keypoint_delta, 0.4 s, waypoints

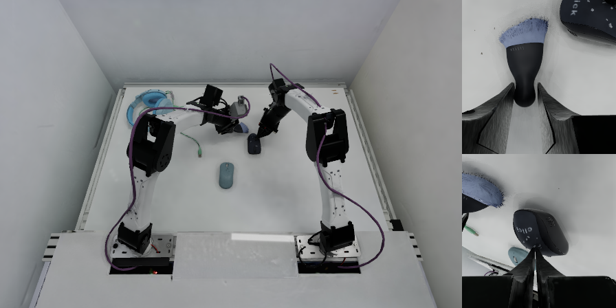R 109 811 536, -44 90 -3, 83 39 -39, 0. L 0 815 583, 67 70 26, 24 13 -96, 25. Camera 856, 0 87 49, 100 0 0

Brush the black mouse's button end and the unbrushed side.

R501523497519510491520506490 L501496502497495524509501476
